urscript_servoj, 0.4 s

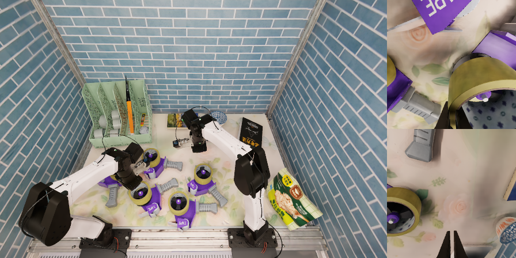R joints 34 114 103 -66 7 -65, 370 -78 142, 25 3 -97, 96 14 25, 5. L joints -24 81 53 -64 -1 11, 198 218 80, -2 2 -100, -58 -81 -1, 8. Camera -124 -48 880, 64 -1 -77, -1 -100 1
servoj([0.5982, 1.9856, 1.7974, -1.1559, 0.1270, -1.1325]) # right
rq_move(241) # right
servoj([-0.4228, 1.4056, 0.9305, -1.1190, -0.0123, 0.1933]) # left
rq_move(234) # left

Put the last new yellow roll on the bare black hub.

servoj([0.7566, 1.8409, 1.5909, -1.1013, 0.1286, -1.1328]) # right
rq_move(244) # right
servoj([-0.4246, 1.3982, 0.9406, -1.1359, -0.0123, 0.1917]) # left
rq_move(176) # left
